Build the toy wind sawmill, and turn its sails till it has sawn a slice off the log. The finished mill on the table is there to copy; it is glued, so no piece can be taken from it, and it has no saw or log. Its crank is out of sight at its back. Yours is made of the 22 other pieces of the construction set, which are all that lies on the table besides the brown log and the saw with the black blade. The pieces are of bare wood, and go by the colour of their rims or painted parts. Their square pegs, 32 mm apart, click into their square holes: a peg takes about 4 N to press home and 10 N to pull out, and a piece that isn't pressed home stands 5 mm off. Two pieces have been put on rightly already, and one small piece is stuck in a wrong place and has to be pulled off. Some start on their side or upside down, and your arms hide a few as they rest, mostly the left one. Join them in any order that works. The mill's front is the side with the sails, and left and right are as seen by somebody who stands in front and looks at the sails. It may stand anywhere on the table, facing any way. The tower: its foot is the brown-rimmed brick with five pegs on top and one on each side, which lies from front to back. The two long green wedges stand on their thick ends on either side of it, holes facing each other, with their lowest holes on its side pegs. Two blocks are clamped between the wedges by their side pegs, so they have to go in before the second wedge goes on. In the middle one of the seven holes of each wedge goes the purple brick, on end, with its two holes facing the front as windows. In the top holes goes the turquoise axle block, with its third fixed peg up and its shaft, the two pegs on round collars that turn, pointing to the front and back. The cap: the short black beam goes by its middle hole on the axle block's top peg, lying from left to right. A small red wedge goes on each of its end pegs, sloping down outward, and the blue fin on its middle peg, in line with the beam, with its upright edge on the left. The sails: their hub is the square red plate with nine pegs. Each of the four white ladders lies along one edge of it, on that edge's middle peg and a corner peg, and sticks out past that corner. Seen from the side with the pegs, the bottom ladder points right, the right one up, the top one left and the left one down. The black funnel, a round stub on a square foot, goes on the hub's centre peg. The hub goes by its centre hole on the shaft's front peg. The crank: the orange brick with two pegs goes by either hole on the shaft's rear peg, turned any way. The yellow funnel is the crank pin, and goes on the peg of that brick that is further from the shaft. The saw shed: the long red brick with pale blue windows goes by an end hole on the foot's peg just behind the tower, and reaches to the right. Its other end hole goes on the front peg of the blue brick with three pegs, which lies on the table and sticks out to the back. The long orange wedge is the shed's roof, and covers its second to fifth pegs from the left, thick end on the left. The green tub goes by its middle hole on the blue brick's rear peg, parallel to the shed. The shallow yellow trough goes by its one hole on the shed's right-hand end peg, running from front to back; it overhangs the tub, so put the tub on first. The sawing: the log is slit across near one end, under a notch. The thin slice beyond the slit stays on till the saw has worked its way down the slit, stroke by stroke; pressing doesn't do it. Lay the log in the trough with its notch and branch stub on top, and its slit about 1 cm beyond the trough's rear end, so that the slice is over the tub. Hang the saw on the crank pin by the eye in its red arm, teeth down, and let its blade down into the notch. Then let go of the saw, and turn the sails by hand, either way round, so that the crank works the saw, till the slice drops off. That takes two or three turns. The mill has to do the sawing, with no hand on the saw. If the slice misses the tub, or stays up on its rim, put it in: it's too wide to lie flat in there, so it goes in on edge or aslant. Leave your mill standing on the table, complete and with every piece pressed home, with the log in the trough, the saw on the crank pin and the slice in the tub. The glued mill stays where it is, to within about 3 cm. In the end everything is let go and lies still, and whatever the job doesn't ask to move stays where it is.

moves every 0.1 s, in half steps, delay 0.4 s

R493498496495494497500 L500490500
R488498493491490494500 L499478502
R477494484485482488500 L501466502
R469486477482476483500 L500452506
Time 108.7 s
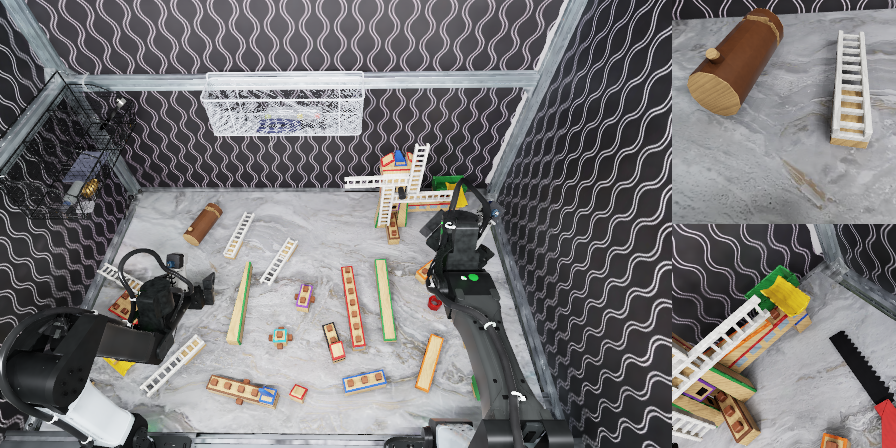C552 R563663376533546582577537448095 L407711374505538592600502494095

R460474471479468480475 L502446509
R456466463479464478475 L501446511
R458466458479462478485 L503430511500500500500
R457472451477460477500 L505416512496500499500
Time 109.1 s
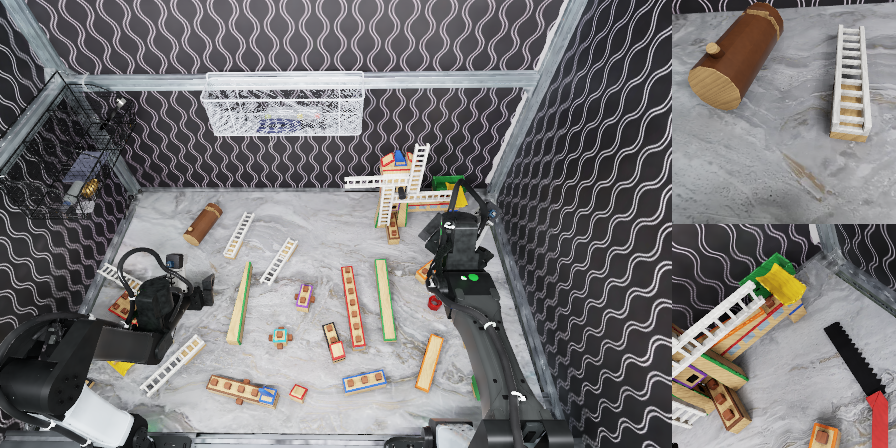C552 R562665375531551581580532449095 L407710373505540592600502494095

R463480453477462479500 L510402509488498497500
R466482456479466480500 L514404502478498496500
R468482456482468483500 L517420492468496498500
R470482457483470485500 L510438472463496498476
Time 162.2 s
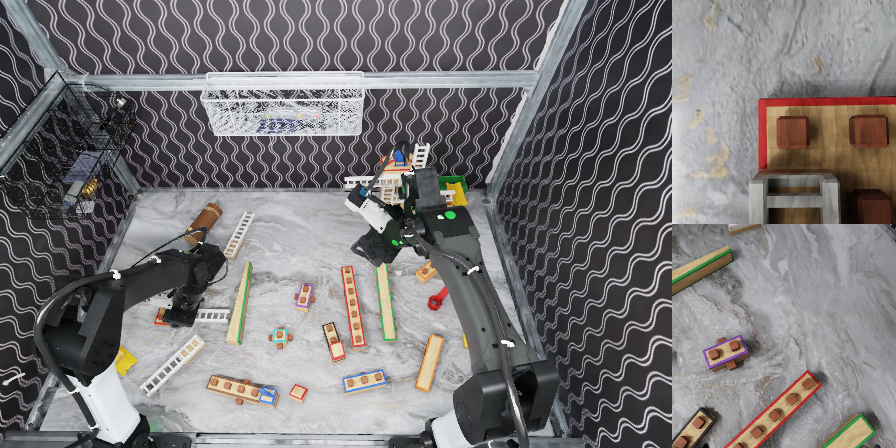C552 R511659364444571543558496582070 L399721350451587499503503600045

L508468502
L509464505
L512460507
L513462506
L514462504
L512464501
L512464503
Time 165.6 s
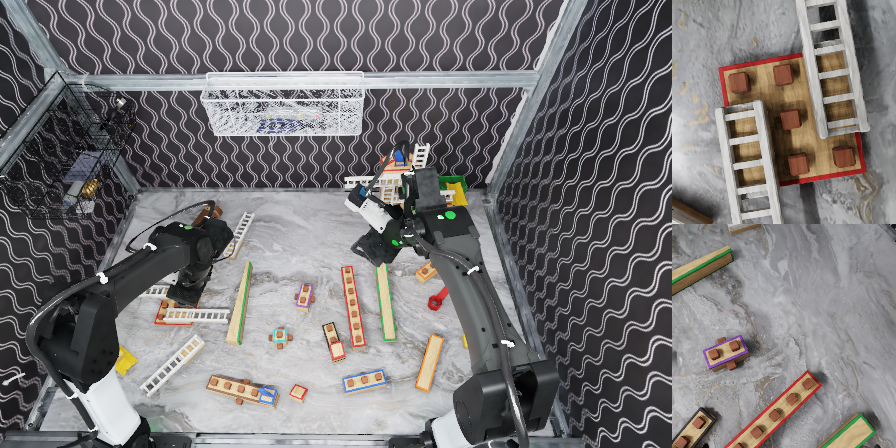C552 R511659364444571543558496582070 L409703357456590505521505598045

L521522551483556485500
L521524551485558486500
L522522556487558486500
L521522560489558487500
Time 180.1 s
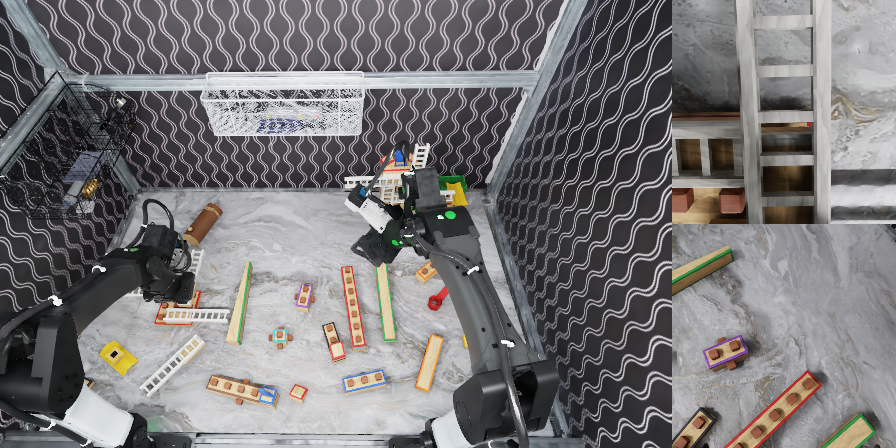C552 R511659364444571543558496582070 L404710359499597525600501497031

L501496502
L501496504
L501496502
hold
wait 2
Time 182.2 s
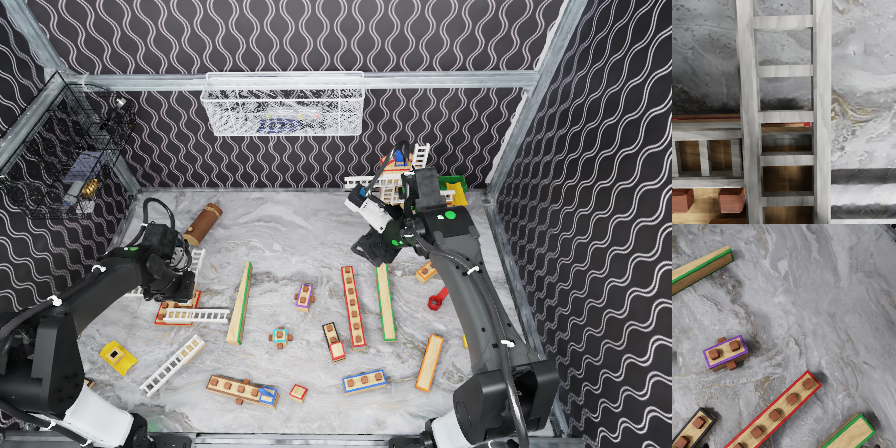C552 R511659364444571543558496582070 L405710359499597525600502496031

L496522493
L496522493
L494522492
L494522492
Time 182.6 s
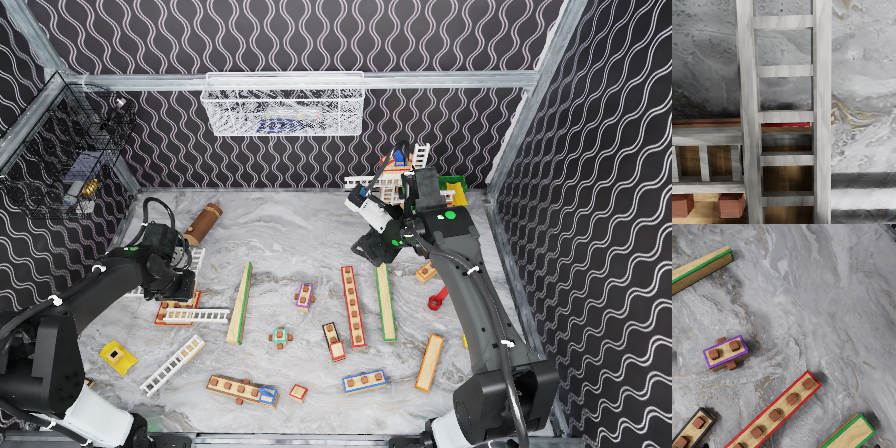C552 R511659364444571543558496582070 L405710360499597526600502496031

L494522490
L494522490
L494522492
L494522492
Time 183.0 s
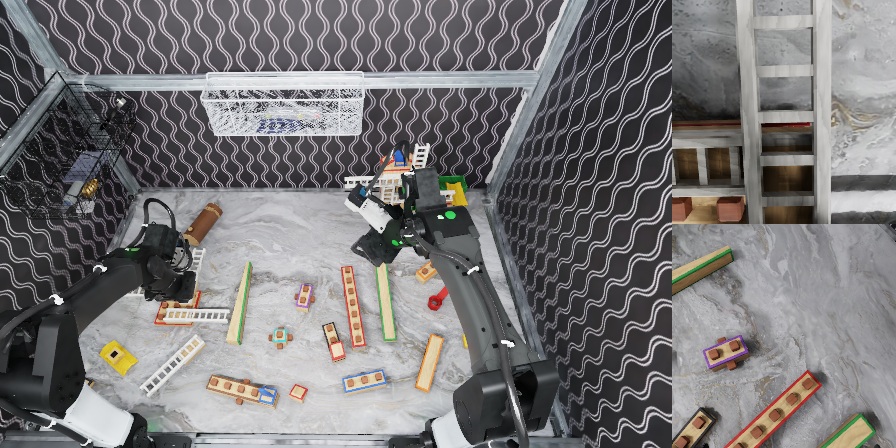C552 R511659364444571543558496582070 L405711360499597526600502496031

L494522492
L494522492
L494522492
L494522492
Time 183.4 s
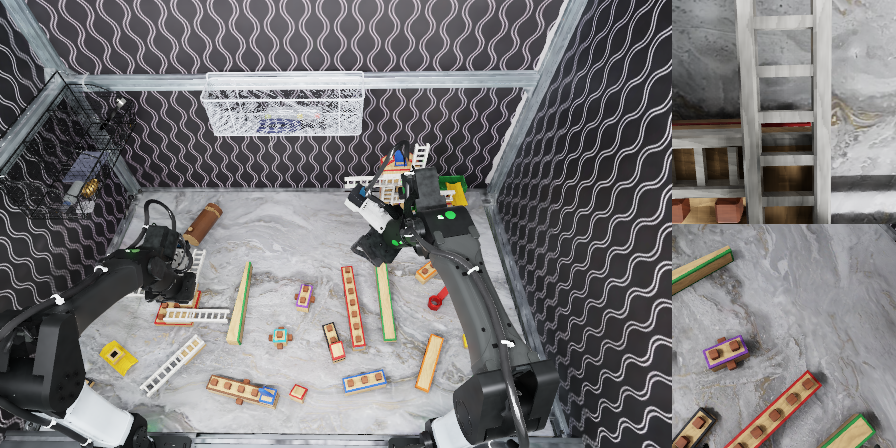C552 R511659364444571543558496582070 L405712360499597526600502496031

L494522492
L494522492
L494522492
L494522492
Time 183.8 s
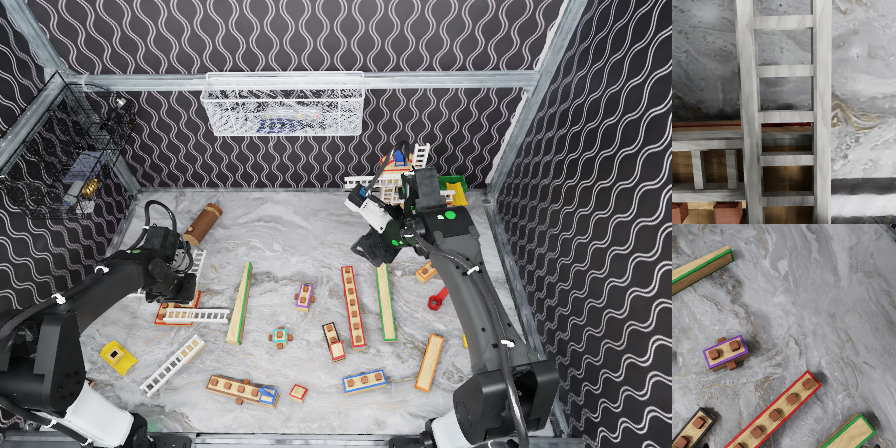C552 R511659364444571543558496582070 L405712360499597526600502496031

L494522492
L494524492
L494524492
L494524492
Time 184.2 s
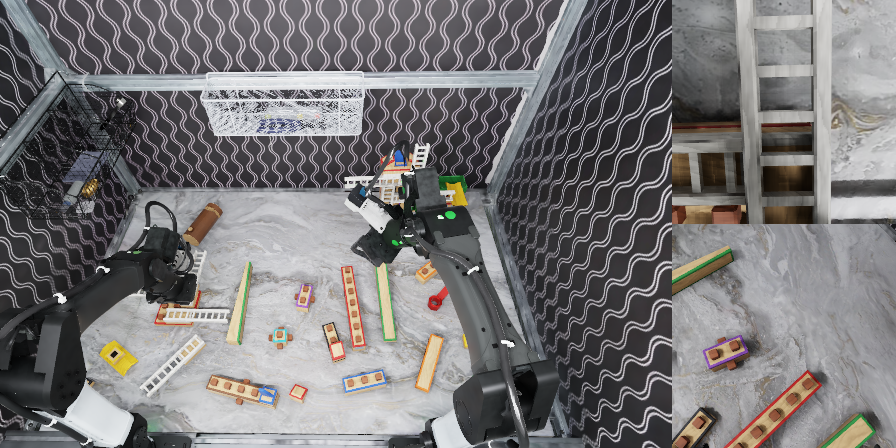C552 R511659364444571543558496582070 L405713360499597526600502496031

L494522492
L494522492
L494520492
L494520492
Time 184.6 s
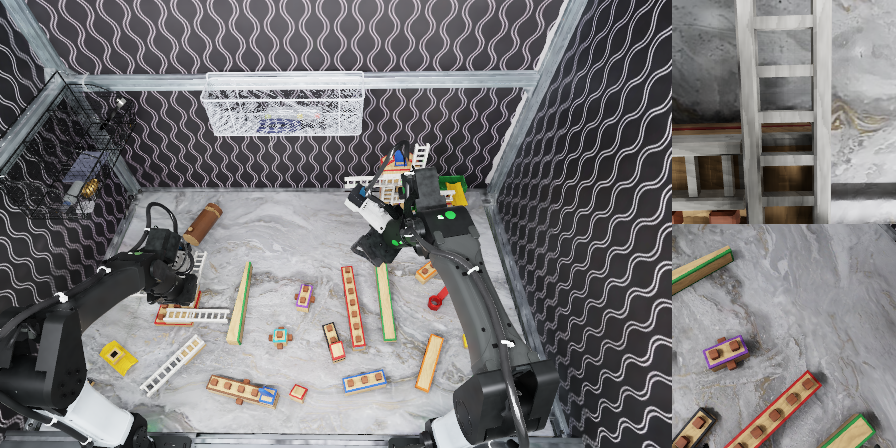C552 R511659364444571543558496582070 L405714360499597526600502496031

L494518492
L494518490
L494516490
L495516488
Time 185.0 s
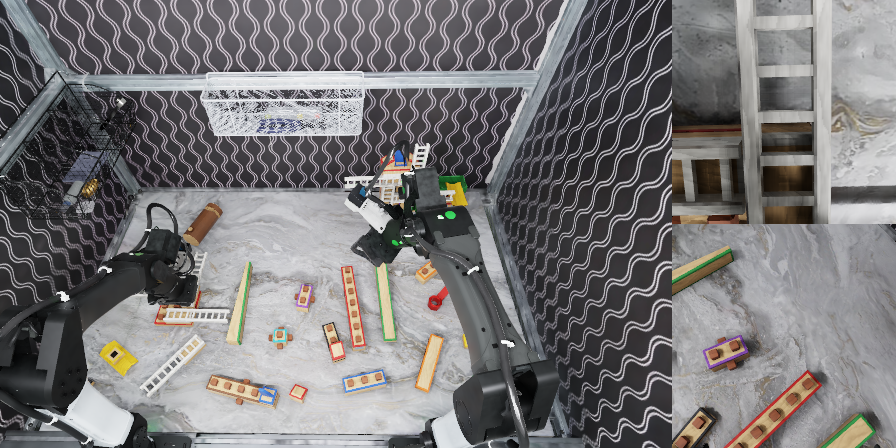C552 R511659364444571543558496582070 L405715360499597526600502496031

L495516488
L495516488
L495516488
L495516488
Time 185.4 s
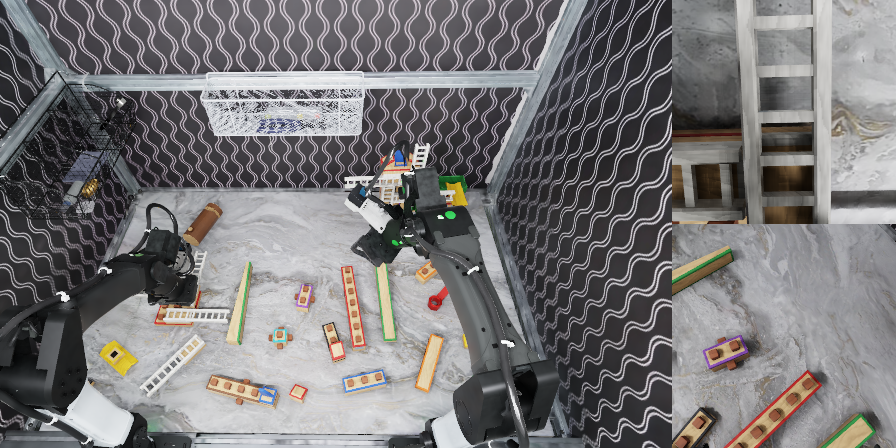C552 R511659364444571543558496582070 L405715360500596527600501496031

L497516489
L497516489
L497516489
L497516487
L497516489
L498510491496500499490
L499504496498500499490
L501500498
L498496499
L499494496
L499492489494498500490
L497476489494498500490
L498460491
L498450493
L500444500
L499442504
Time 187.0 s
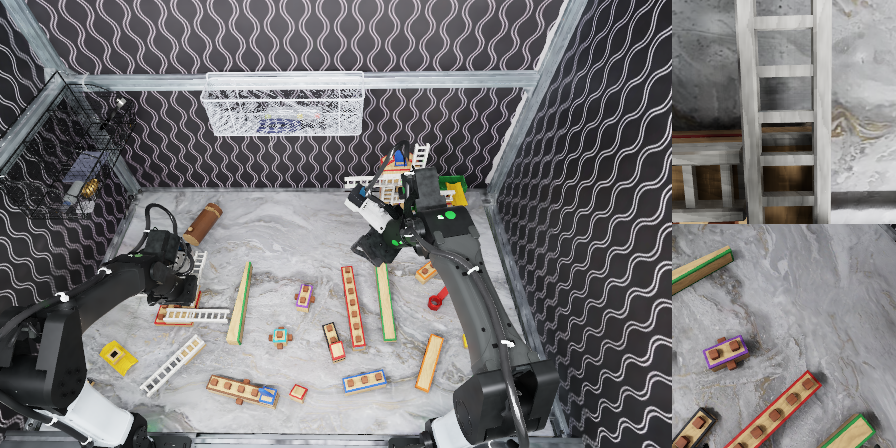C552 R511659364444571543558496582070 L405715360500596527600501496031

L499440504
L500446506506498500490
L500452508508498500490
L500456508508498500490
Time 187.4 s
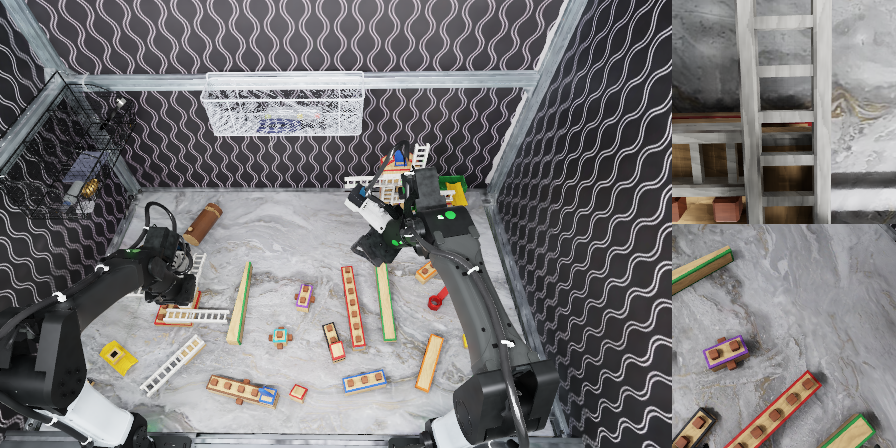C552 R511659364444571543558496582070 L404713358500597522600501496031

L501458511509498498490
L501458513511498499490
L500458515511498499490
L501464513511498499490
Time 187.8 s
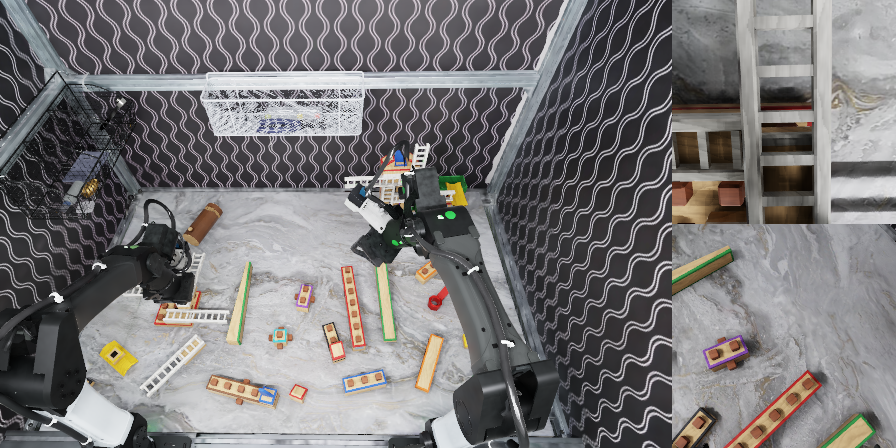C552 R511659364444571543558496582070 L404711358500598521600501496031

L500478508506500500490
L500494500
hold
L501504498
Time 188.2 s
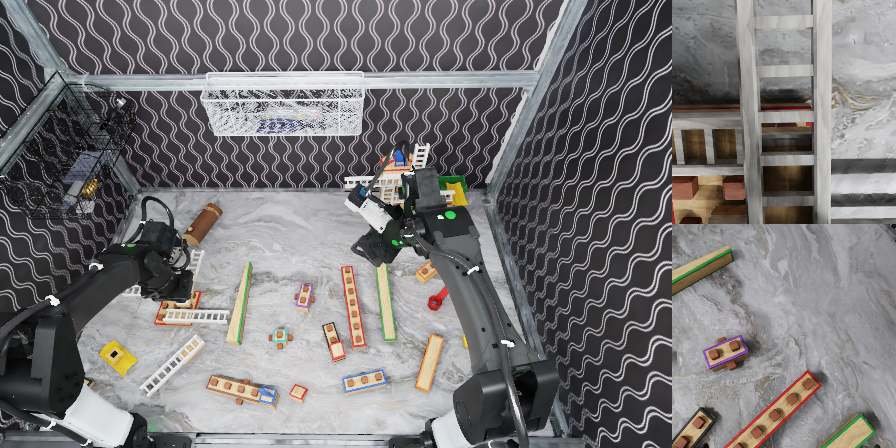C552 R511659364444571543558496582070 L404708358500598522600501496031

hold
hold
hold
hold
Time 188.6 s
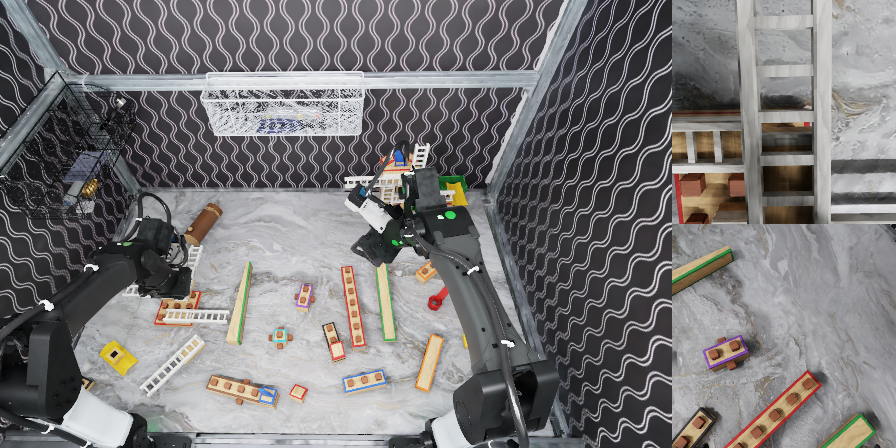C552 R511659364444571543558496582070 L404705359500597525600501496031

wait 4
L499508502
L501514502
L502520501
L502524501
L501530496
L502532494
L502530494
L502528494
L502524494
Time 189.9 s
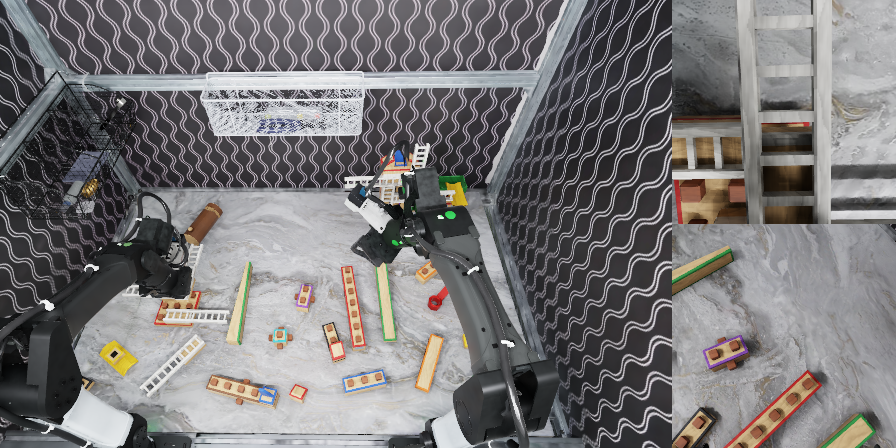C552 R511659364444571543558496582070 L404705360500596526600501496031

L502520494
L502518494
L502518494
L502516494
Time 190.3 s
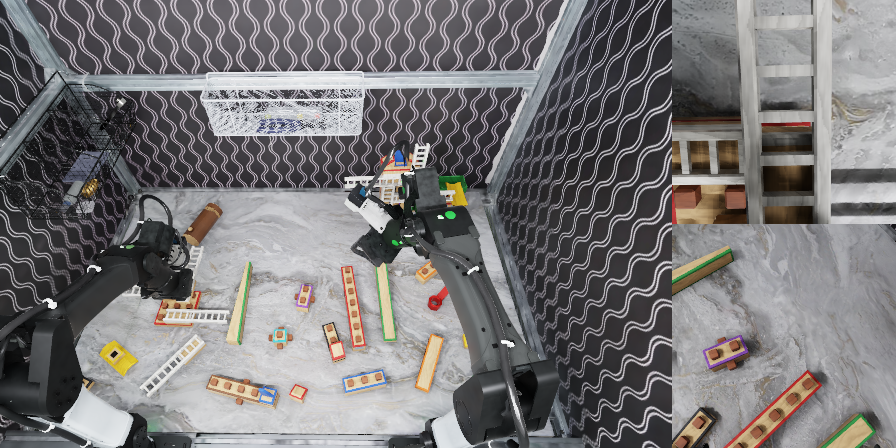C552 R511659364444571543558496582070 L404707360500596526600501496031

L499510496
hold
hold
hold
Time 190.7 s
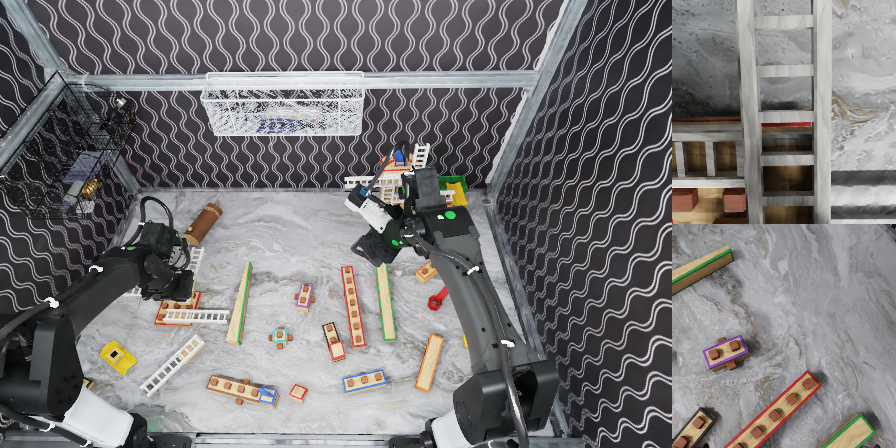C552 R511659364444571543558496582070 L404709359500597526600501496031

hold
hold
L501502498
L499504498
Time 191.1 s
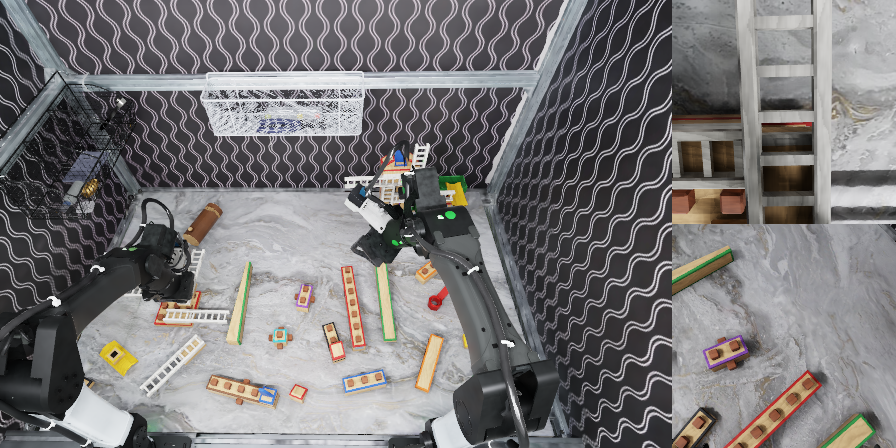C552 R511659364444571543558496582070 L404710359500597525600501496031

L499504498
L497502497
L498502499
L498502501
L498500501
L499502504
hold
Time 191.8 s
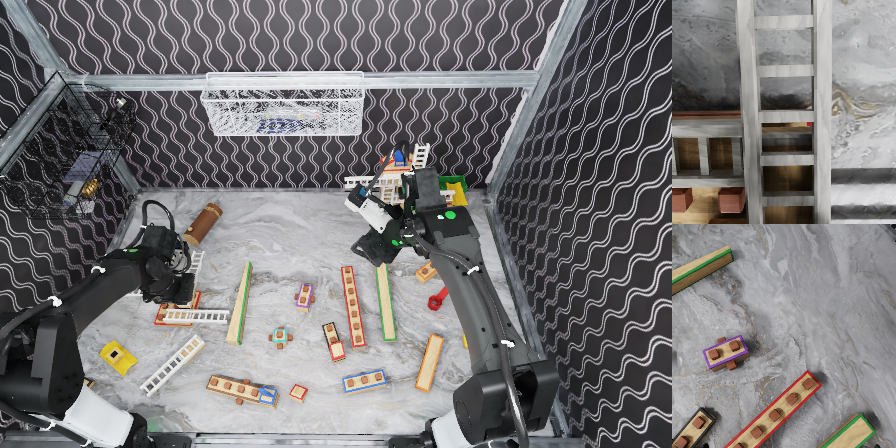C552 R511659364444571543558496582070 L404711358500597524600501496031

L499502502
L498504501
L498506499
L498506501
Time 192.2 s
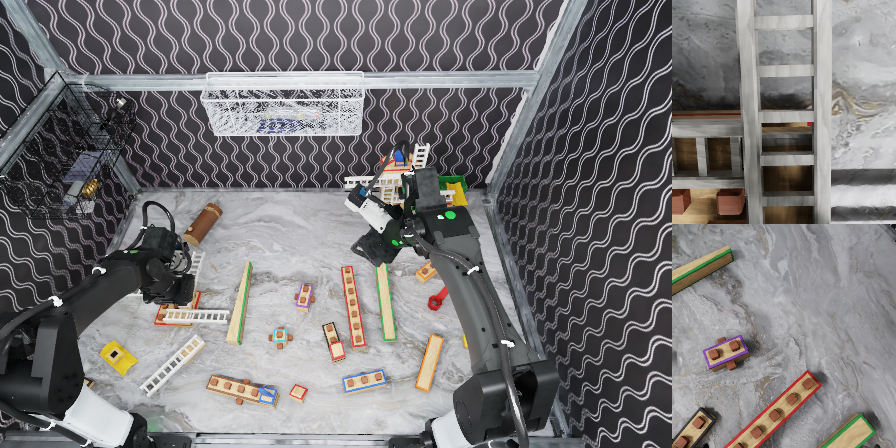C552 R511659364444571543558496582070 L404711358500597524600501496031

L498504501
L498504501
L498506501
L498506501
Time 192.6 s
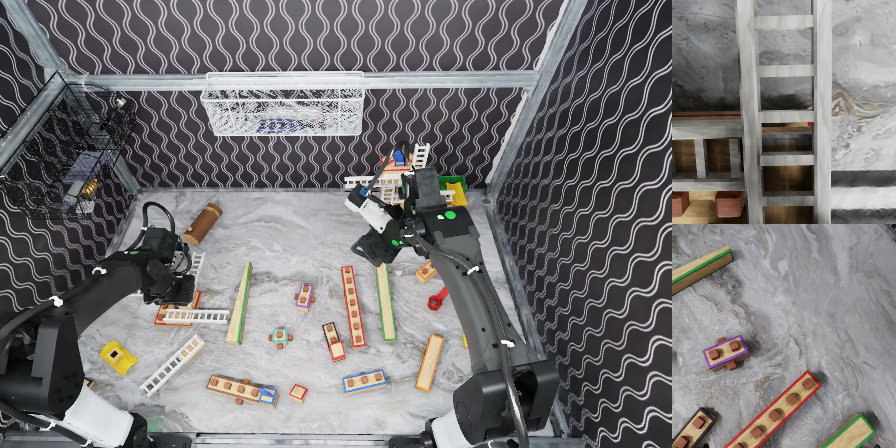C552 R511659364444571543558496582070 L404712358500597525600501496031

L498508499
L496508499
L496506499
L496506499
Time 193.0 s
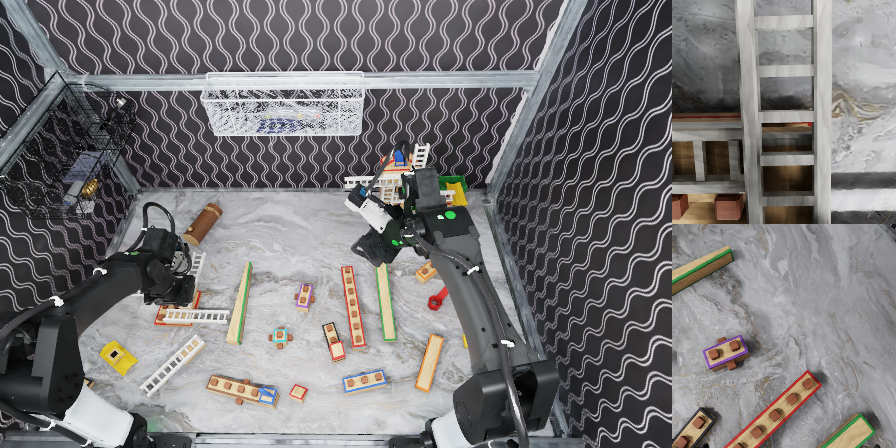C552 R511659364444571543558496582070 L404712358500597525600501496031

L496506499
L496506499
L496508499
L496508499
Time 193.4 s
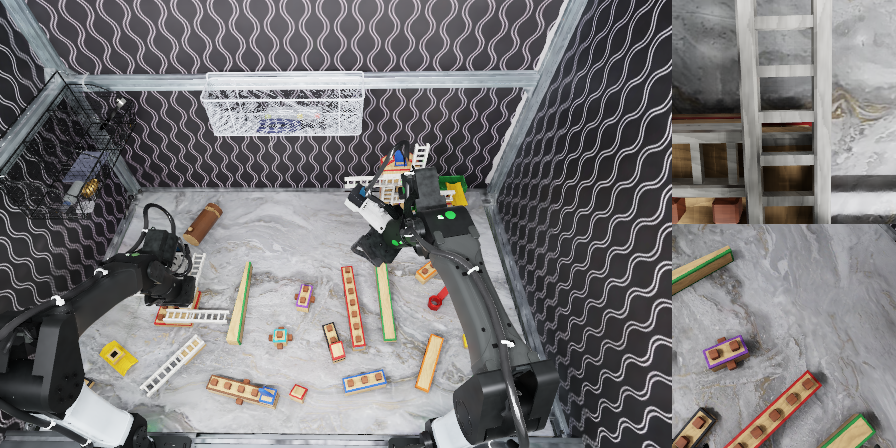C552 R511659364444571543558496582070 L404713358500597525600501496031

L496508499
L496508499
L496508499
L496508501
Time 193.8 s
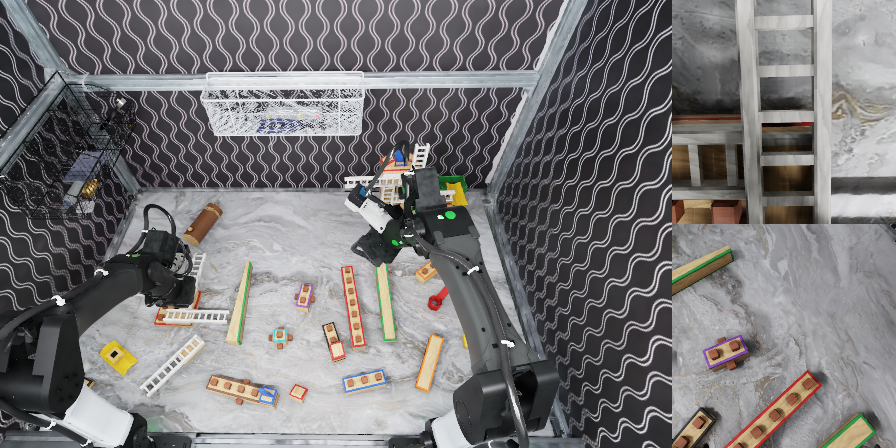C552 R511659364444571543558496582070 L404714358500597525600501496031

L496508501
L496508501
L496508501
L498510501
